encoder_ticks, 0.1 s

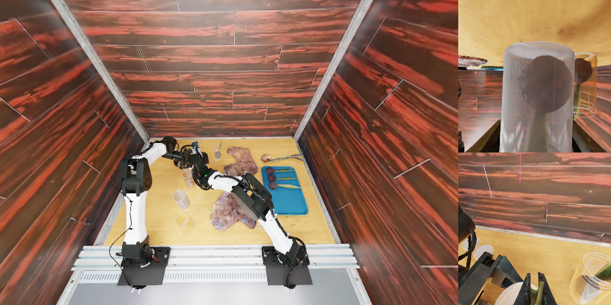R joints 50 131 94 25 36 8, 480 116 177, 96 23 -18, 24 -97 0, 9. L joints -3 139 112 -58 65 -96, 469 135 98, 0 -91 -42, 100 0 -2, 63. Camera -46 -66 797, 64 0 -77, -1 -100 -1
2620,3538,3119,2327,2455,2133,9,2018,3627,3321,1384,2793,955,63

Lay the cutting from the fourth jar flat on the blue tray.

2603,3462,3235,2133,2371,2114,0,2018,3631,3313,1398,2788,956,57
